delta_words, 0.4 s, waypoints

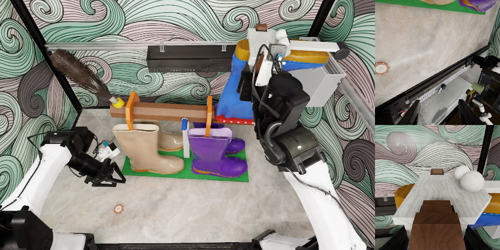R 183 330 461, 12 -5 99, 99 1 -12, 67. L -250 687 321, 62 78 -11, 78 -63 -4, 49. Camera 888, -1 77 64, 100 1 0

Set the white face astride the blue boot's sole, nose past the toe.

R right 1 down 1 near 1 tipaway 1 tipleft 1 close 41 L right 0 tipaway 0 open 1
